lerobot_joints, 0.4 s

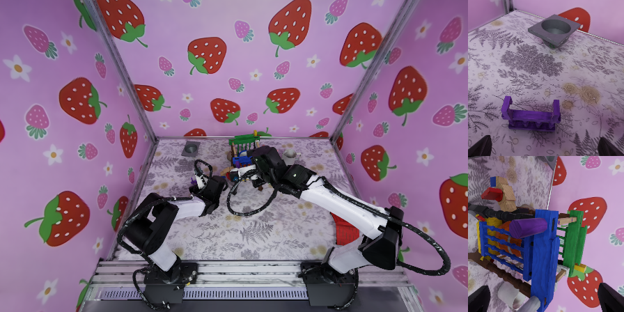R joints 50 86 83 -34 21 -72, 330 -12 293, 76 32 -57, 54 18 82, 93. L joints -32 93 38 12 -49 -39, 371 213 93, 81 36 -46, 44 -89 7, 91. Camera -124 55 882, 64 0 -77, 0 -100 -1
{"right_j1.pos": 50.0, "right_j2.pos": 86.4, "right_j3.pos": 82.9, "right_j4.pos": -34.3, "right_j5.pos": 21.5, "right_j6.pos": -71.8, "right_grip.pos": 99, "left_j1.pos": -32.1, "left_j2.pos": 93.5, "left_j3.pos": 38.3, "left_j4.pos": 12.2, "left_j5.pos": -49.3, "left_j6.pos": -39.5, "left_grip.pos": 96}

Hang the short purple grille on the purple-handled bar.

{"right_j1.pos": 50.0, "right_j2.pos": 86.4, "right_j3.pos": 82.9, "right_j4.pos": -34.3, "right_j5.pos": 21.4, "right_j6.pos": -71.9, "right_grip.pos": 100, "left_j1.pos": -32.5, "left_j2.pos": 97.4, "left_j3.pos": 33.8, "left_j4.pos": 18.2, "left_j5.pos": -50.0, "left_j6.pos": -38.4, "left_grip.pos": 97}
